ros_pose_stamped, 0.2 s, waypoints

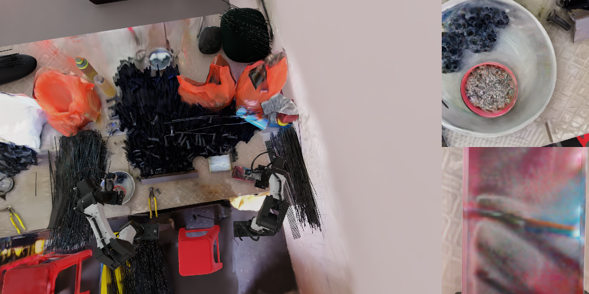R 272 -335 36, 14 38 -91, 97 -24 5, 74. L 191 400 137, 24 -5 -97, -19 -98 0, 93. Camera 74 -131 1419, 26 -1 -96, -3 -100 0
right_pose: {position: {x: 0.2721, y: -0.3353, z: 0.0356}, orientation: {x: -0.767, y: -0.607, z: -0.177, w: 0.108}}
right_gripper: {position: 0.0744}
left_pose: {position: {x: 0.1910, y: 0.4000, z: 0.1369}, orientation: {x: 0.988, y: -0.096, z: 0.123, w: 0.014}}
left_gripper: {position: 0.0933}

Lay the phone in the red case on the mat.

right_pose: {position: {x: 0.2413, y: -0.3256, z: 0.0294}, orientation: {x: -0.761, y: -0.610, z: -0.170, w: 0.144}}
right_gripper: {position: 0.0331}
left_pose: {position: {x: 0.1910, y: 0.3998, z: 0.1368}, orientation: {x: 0.988, y: -0.096, z: 0.123, w: 0.015}}
left_gripper: {position: 0.0939}
